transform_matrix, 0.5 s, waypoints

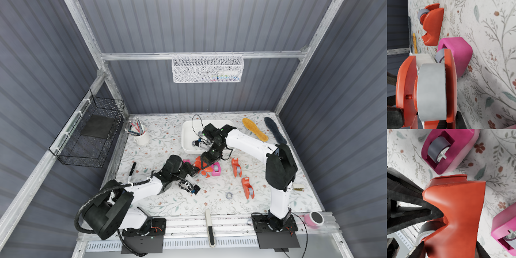R 253 4 127, -22 39 -89, 59 -68 -44, 46. L 243 49 93, 37 -76 -53, -26 46 -85, 9. Camera -121 66 886, 63 0 -77, -2 -100 -1
right matrix: 0.777 0.589 -0.224 0.253 0.625 -0.677 0.388 0.004 0.077 -0.442 -0.894 0.127; gripper: 0.046
left matrix: -0.890 -0.259 0.375 0.243 -0.455 0.460 -0.762 0.049 0.025 -0.849 -0.528 0.093; gripper: 0.009

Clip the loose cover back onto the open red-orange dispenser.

right matrix: 0.776 0.584 -0.239 0.248 0.627 -0.675 0.389 0.002 0.066 -0.452 -0.890 0.133; gripper: 0.001
left matrix: -0.890 -0.259 0.375 0.243 -0.455 0.461 -0.762 0.049 0.025 -0.849 -0.528 0.093; gripper: 0.000
